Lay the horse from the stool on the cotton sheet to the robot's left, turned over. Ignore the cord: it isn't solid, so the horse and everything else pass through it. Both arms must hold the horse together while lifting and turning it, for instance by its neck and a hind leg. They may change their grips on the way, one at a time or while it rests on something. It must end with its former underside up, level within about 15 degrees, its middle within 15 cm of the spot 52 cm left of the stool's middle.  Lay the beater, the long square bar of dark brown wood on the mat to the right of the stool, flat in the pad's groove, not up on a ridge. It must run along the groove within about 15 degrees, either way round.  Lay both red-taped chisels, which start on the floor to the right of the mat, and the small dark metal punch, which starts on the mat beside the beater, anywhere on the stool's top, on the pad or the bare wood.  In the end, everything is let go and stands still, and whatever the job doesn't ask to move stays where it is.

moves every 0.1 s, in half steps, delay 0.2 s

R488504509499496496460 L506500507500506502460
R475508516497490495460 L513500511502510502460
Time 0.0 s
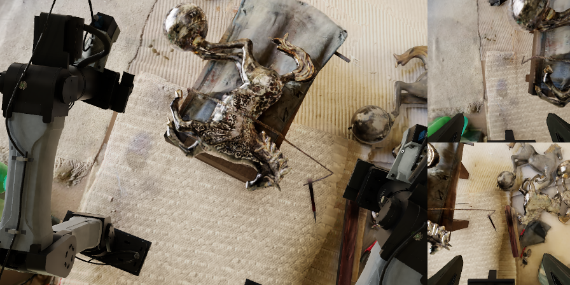C574 R569695294517588544594499466092 L447697341518589542593498464092

R455518527495484489475 L521502522503518503471
R442520534496480482493 L530500530505526505489
R436524533497480476500 L535496535509530504495
R437522529500482473500 L537488537513532503500
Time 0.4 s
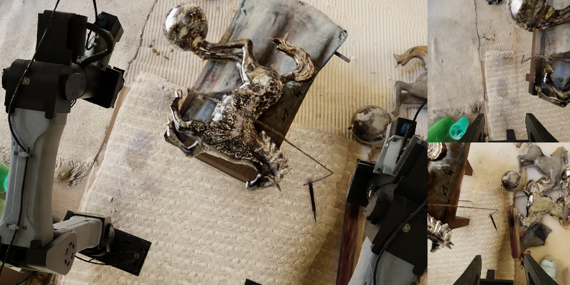C574 R560699299516589543598493480047 L450700344519590539591500458042

R440520524503484470500 L539482534515532503500
R441520522507486468500 L539480534516532500500
R441518520510486465500 L536480533516530500500
R443518519514486464500 L536478531516530500500
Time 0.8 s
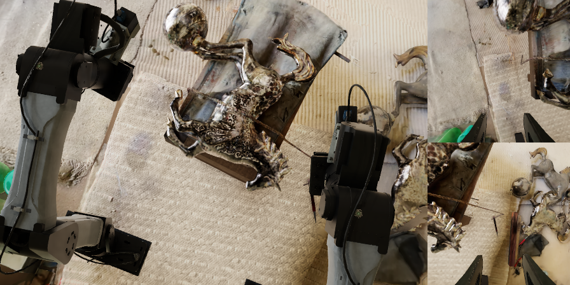C574 R547704305521586547598478496047 L454701348521589539584504446042

R442516517518486463500 L536478531516530500500
R443514513522486462500 L534478531518530500500
R443512511524486464500 L533478529518528500500
R445510509528486463500 L533478527520528499500
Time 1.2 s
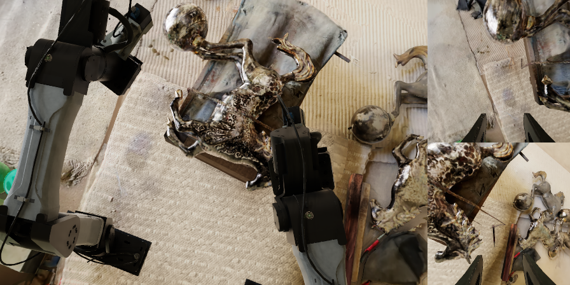C574 R533709309527577558592461509047 L457701352524588541577509436042

R444508507531484464500 L533482525520528499500
R445506502533484464500 L530488524519526502500
R449504500532484462500 L531496520517528504500
R448504498532482460500 L531504520515528505500
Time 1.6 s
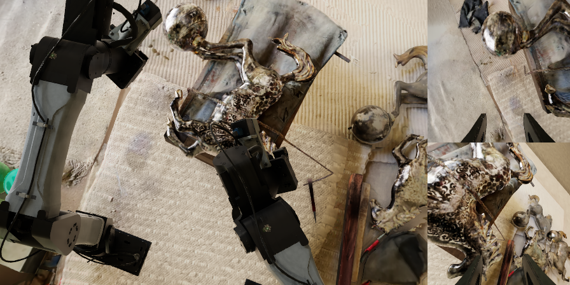C574 R519713310529562573582445514047 L460699357528583548569517430042

R450506495529482458500 L535510519518528506500
R451508493529482456500 L537512518518530508500
R451512493526482453500 L544516514521534512500
R451518493521482448500 L547516518525534513500
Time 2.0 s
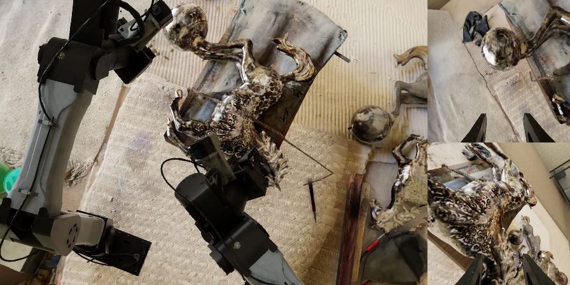C574 R508715311526546585572432515047 L464701360531580551561525424042

R452524497514482443500 L555522514526538517500
R455524500511482440500 L558524511529538518500
R457524508506482439500 L564526510531540520500
R457526510502482438500 L567530507532540521500
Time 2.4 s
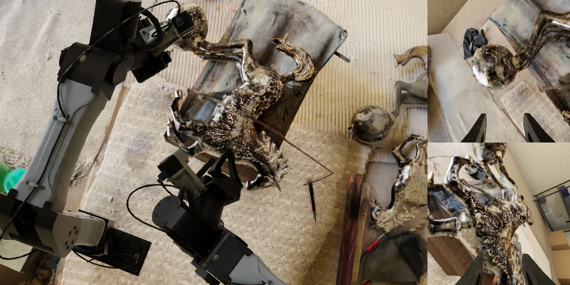C574 R497718311522530593555418513047 L474705364536575555544538419042

R458526516499482441500 L569530505530538522500
R463524519498484445500 L566532501525534521500
R476520514496488458500 L546526502518524516500
R483518514496490464500 L536532504511518514500
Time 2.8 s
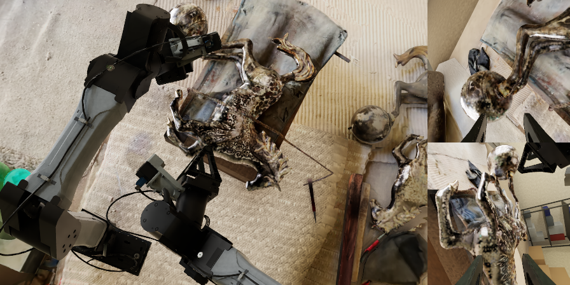C574 R489722315519522596531406515047 L487711365542569559522556420042

R483514516496492474500 L533530509511516512500
R484514518497492478500 L534528506509514510500
R484510518498492484500 L530528505506512509500
R486504518499492488500 L526522504506510507500
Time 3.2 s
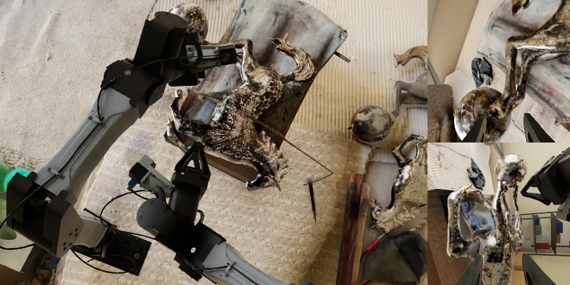C574 R486724316518521596518403517047 L491714366543568559513560421042

R489506517497494488500 L522518505505508505500
R489506515498494490500 L519516504505508505500
R489502515499494494500 L519516504505508505500
R489498515499494496500 L519516504505508505500
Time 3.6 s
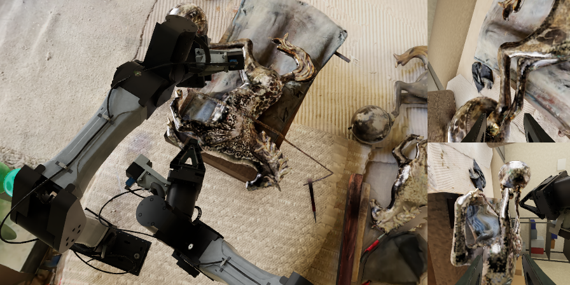C574 R485726318516520597511402519047 L495717367544567559508563423042

R489498515 L519516504503508505500
R489496513 L515514503503506503500
R491494512 L511508502
R492490510 L508504500
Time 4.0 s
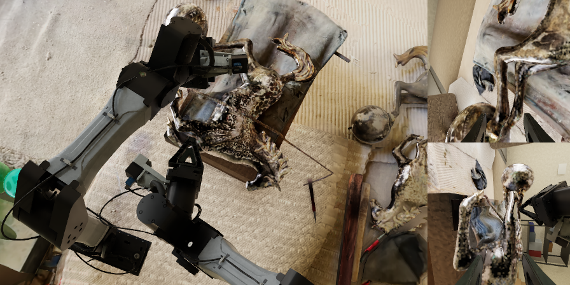C574 R484727319515521597508402520047 L496719367545567559505564423042

R492488510 L506504501
R492488510 L506502501
R492488510 L506502501
R492488508 L506502501
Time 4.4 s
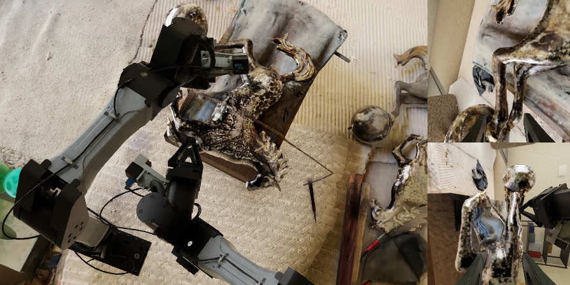C574 R484727319515521597508402520047 L497719367545567559505564424042

R495490505 L504504501
R497494503 L502504502
hold
hold
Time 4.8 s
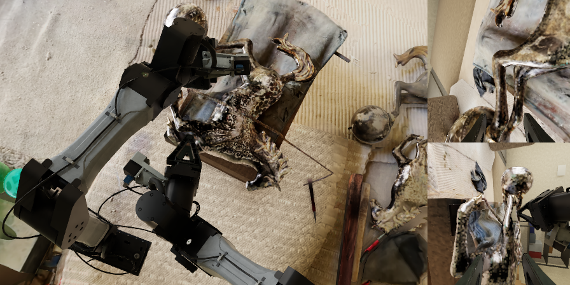C574 R483726320514521597509402520047 L497719367545567559504565424042

hold
hold
R496496509503502503500 L504502507501500504500
R493490516506506509500 L507504513502502510500
R496494528506506507500 L511508522502502508500
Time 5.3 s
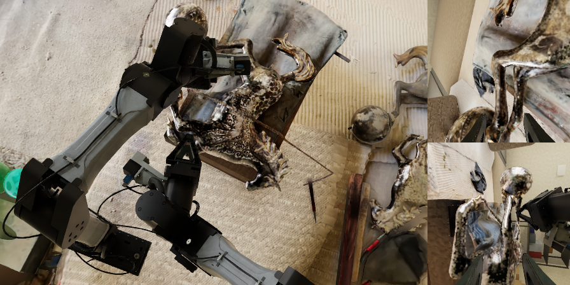C574 R483726321514520597510402519047 L498720367545567559504565424042

R503500532503504505500 L514498525503502505500
R507504531 L515494527
R503506520 L509494522
R500504516 L507498521
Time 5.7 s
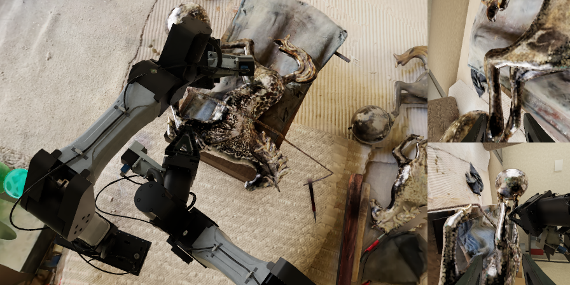C574 R483725327516518597515402516047 L500723369543569558499564424042

R500504516 L507500521
R500504516 L507502521
R500504516 L506500517
R500504516 L508498517
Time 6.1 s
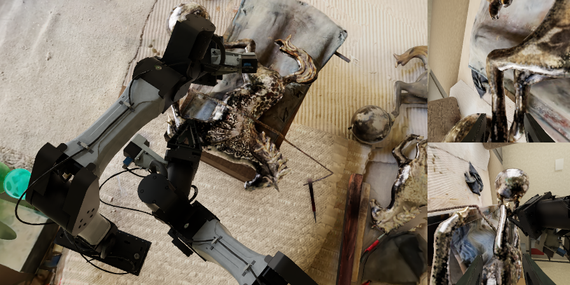C574 R483725329516518597515402516047 L500725371542569559499565424042

R501504514 L507498515
R498504511 L507496513
R497504505 L507492511
L506492509
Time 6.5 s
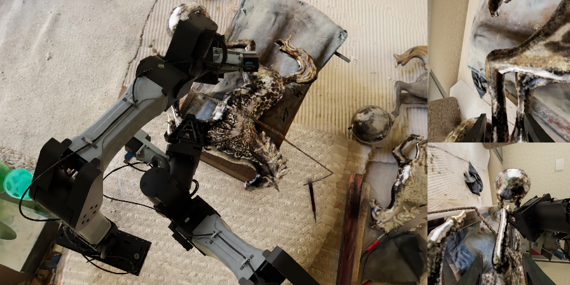C574 R483726332516518597515402516047 L501726373542569559499565424042

L504490507
L504490507
R500500500500500500460 L504490507502500498460
R500500500500500500460 L503488505502500498460
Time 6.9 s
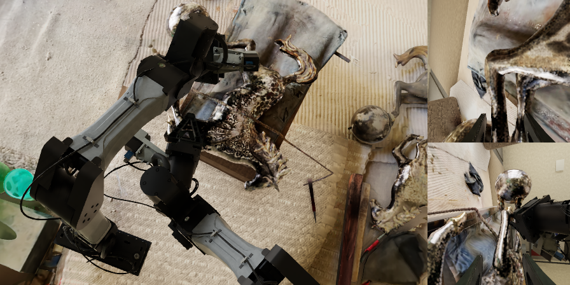C574 R483726332516518597514402516047 L501726373542569559499565424042

R500500500500500500478 L503500495498502498477
R500500500500500500482 L503500495497500497477
R500500500500500500482 L503500497497500497477
R500500500500500500482 L503500495
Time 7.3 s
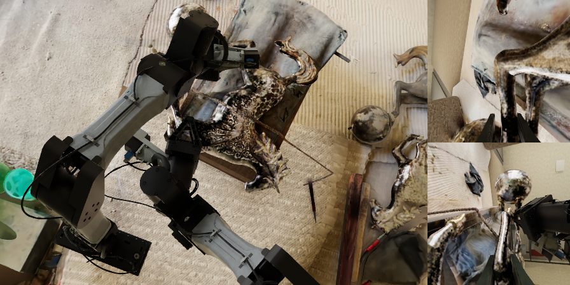C574 R483726332516519597514402516019 L501725374542568561499567426024

L503498497
L503500497
L503498497
L503500497
L503498497
L503498497
L503498497
L503498497
L503498497
L503498497
R500486502502502500490 L502484500501500496490
R500474502 L501470504503498493490
R493440506506496499490 L487436513506492488490
R486406509508492500490 L472402519507488484490
R467380516509482504490 L441380530509478484490
R458360522510476506490 L422364536513474485490
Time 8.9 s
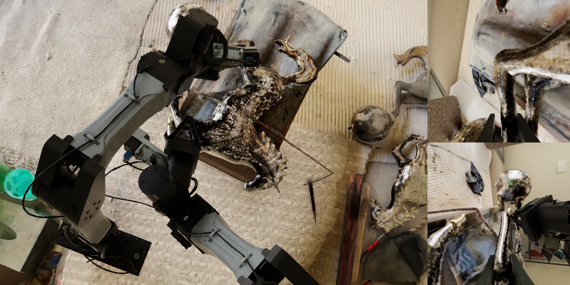C574 R481724332512521597512403520019 L497724375538572558503562422024

R458360522514476507490 L422362534517474486490
R461362519516476509490 L425362532522476487490
R467368516517480511490 L434368525524478488490
R466368514517478512490 L430370524524478490490
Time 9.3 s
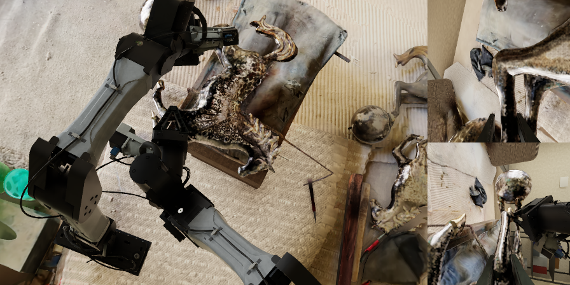C574 R473716336499525597509404525019 L483718380529575560513559420024

R462366515520478514490 L425370523525478494490
R462368515520478516490 L427370523527478494490
R460370513521478518490 L427374521528478496490
R456374514521478520490 L422380520527478500490
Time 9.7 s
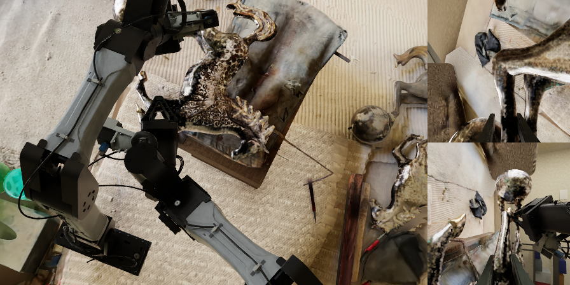C574 R466709338487525596509404526019 L472711383520576562520559422024

R454376515521478520490 L421384520527478502490
R453380517521478522490 L417390521528478504490
R453384517520478524490 L417398521526478504490
R455386517520480524490 L419402523526478506490
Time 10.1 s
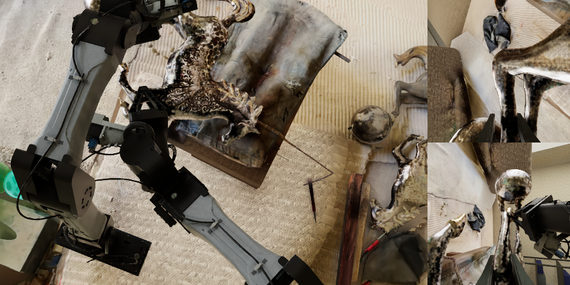C574 R460704340477523594511404526019 L460705386511575565525561425024

R455388517518480527490 L417406523525478511490
R453392517519480528490 L417412521524478513490
R455394517519480530490 L414416520524478515490
R452396515518478535490 L410418519523476519490
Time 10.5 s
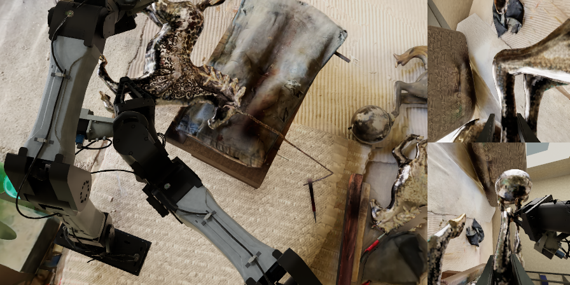C574 R451699343465521592513405527019 L447700388500575567530564429024

R450396514519478537490 L405420516524476523490
R452396513517478537490 L407422515522476524490
R449398512516478542490 L406426511521476528490
R451400509516478543490 L406426509521476530490
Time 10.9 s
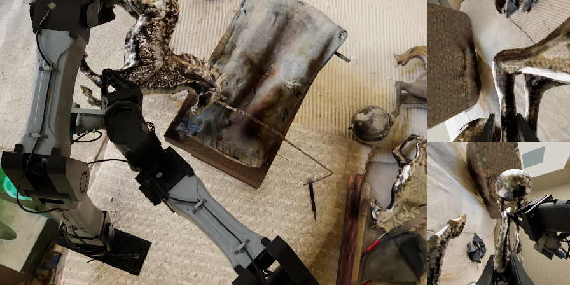C574 R443698346454516587520406528019 L433698391486574566531567432024

R450404507515480546490 L403430508520476534490
R450406507513480548490 L405434505519476537490
R454410506512482551490 L411440504517478539490
R455414502510482553490 L414444499514480542490
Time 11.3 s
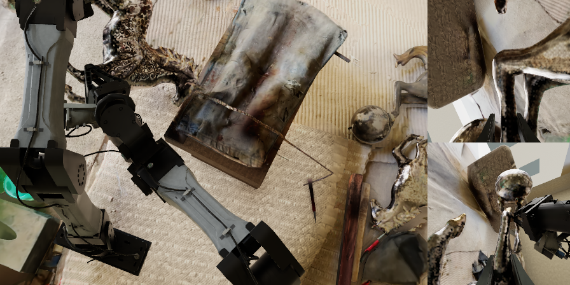C574 R434700348444510582530410532020 L420698392470571563528570434024

R461422499506482552490 L419456496510480543490
R462432494502482553490 L422474491506480544490
R465442492498484552490 L427488488500480545490
R466442487496484554490 L430492483498478546490
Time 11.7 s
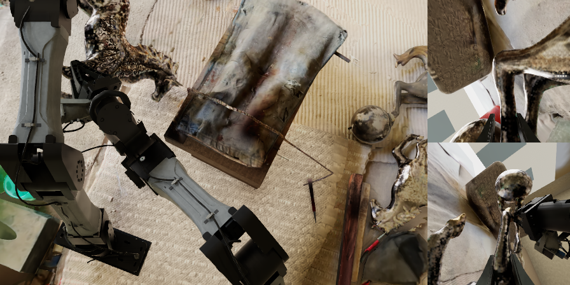C574 R427702351437501578543417535020 L411698393455565561519574435024

R472442484494484555490 L436492480497478548490
R476442485494486555490 L439492475495478548490
R483444481490488554490 L442500472493478549490
R489448480490488554490 L450504470490480547490
